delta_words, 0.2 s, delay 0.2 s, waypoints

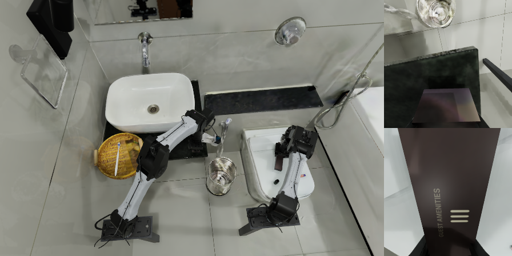R 526 1255 540, -3 100 -7, 95 0 -32, 40. L -2 954 469, -1 100 0, -9 0 -100, 46. Camera 986, -2 86 52, 100 2 0

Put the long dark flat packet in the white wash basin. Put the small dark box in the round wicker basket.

R left 28 up 121 away 8 tipaway 3 ccw 10 tipright 1 close 3 L left 33 up 71 near 6 tipaway 0 close 3
